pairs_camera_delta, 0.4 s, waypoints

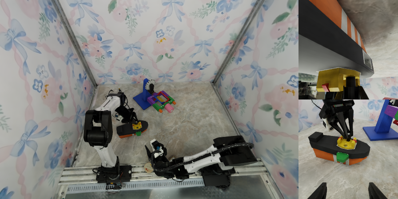R 9 265 724, -50 -49 71, 85 -41 32, 55. L -91 152 840, 57 62 54, 25 -76 61, 17. Camera 859, 1 -62 -78

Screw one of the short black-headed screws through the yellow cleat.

R: position x=+0 y=+0 z=+0 grip=+1 | L: position x=+1 y=-1 z=+0 rotation rx=+0.4 ry=+0.3 rz=+0.4 grip=+15
